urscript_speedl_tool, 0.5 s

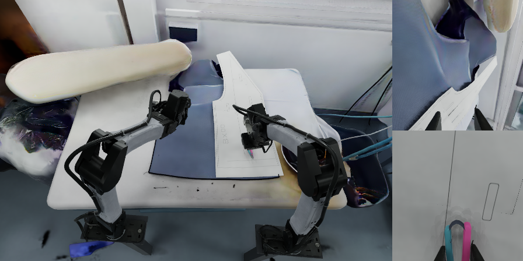R 232 894 494, -7 97 23, 98 2 21, 22. L -47 781 619, 17 56 81, 12 -83 55, 29. Camera 934, 1 84 54, 100 -1 0

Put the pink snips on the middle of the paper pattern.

speedl(in_tool([0.001, -0.001, 0.001, 0.00, 0.00, 0.00]), a=5) # right
rq_move(138) # right
speedl(in_tool([0.006, 0.001, -0.007, 0.00, -0.03, 0.00]), a=5) # left
rq_move(171) # left
